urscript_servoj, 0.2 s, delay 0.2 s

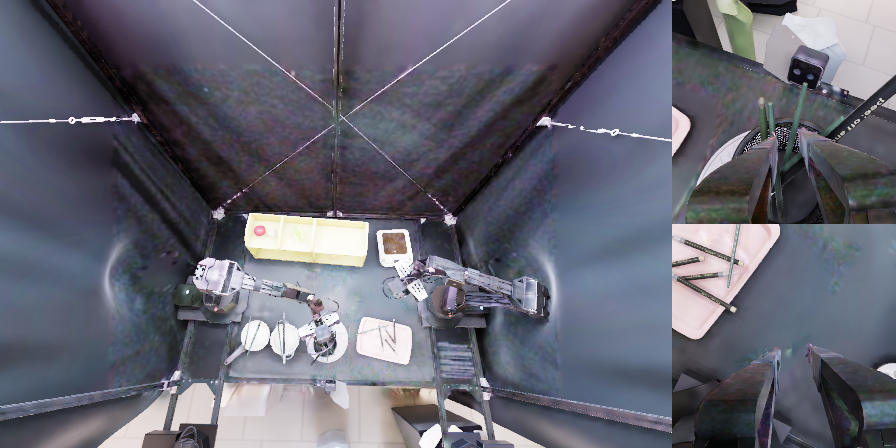R joints -19 -37 39 17 73 -51, 11 -242 217, -18 31 -93, 86 51 0, 16. L joints -4 14 18 -65 50 100, -184 18 137, -73 -30 -61, -42 91 5, 13. Camera -216 3 1248, 44 -1 -90, 2 -100 2
servoj([-0.3255, -0.6485, 0.6814, 0.2916, 1.2785, -0.8938]) # right
rq_move(188) # right
servoj([-0.0704, 0.2423, 0.3223, -1.1406, 0.8716, 1.7472]) # left
rq_move(198) # left

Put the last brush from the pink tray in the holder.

rq_move(185) # right
servoj([-0.0666, 0.1502, 0.2529, -0.9584, 0.8162, 1.3783]) # left
rq_move(170) # left
